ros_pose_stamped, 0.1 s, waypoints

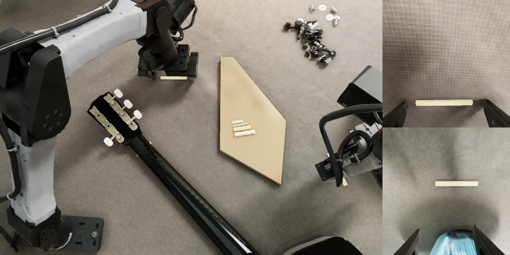R 161 -227 78, -1 -1 -100, 92 38 -2, 62. L 375 177 14, -1 0 -100, -3 -100 0, 91. Camera 8 -6 706, 32 17 -93, 7 -98 -16
right_pose: {position: {x: 0.1608, y: -0.2273, z: 0.0777}, orientation: {x: -0.555, y: -0.832, z: 0.010, w: 0.002}}
right_gripper: {position: 0.0619}
left_pose: {position: {x: 0.3754, y: 0.1767, z: 0.0139}, orientation: {x: -1.000, y: 0.015, z: 0.007, w: 0.001}}
left_gripper: {position: 0.0909}

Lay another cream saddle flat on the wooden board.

right_pose: {position: {x: 0.1609, y: -0.2271, z: 0.0782}, orientation: {x: -0.557, y: -0.830, z: 0.010, w: 0.001}}
right_gripper: {position: 0.0623}
left_pose: {position: {x: 0.3748, y: 0.1774, z: 0.0139}, orientation: {x: -1.000, y: 0.014, z: 0.009, w: 0.004}}
left_gripper: {position: 0.0844}
